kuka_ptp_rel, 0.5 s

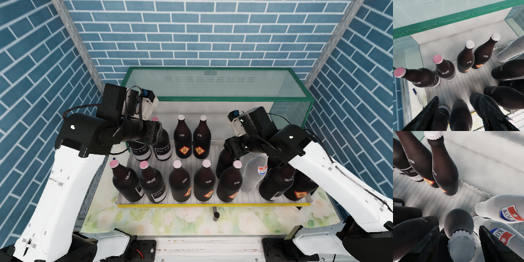R joints 39 84 90 -58 7 8, 307 -86 294, 56 28 -78, 47 -88 2, 59. L joints -19 79 108 -75 0 0, 300 199 384, 66 -24 -72, -34 -94 0, 60. Camera -61 61 798, 65 -2 -76, -1 -100 1

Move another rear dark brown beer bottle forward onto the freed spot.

R: PTP_REL {A1 1.47, A2 -4.66, A3 5.23, A4 0.76, A5 0.84, A6 0.58}
R: GRIP(60.0)
L: GRIP(59.5)
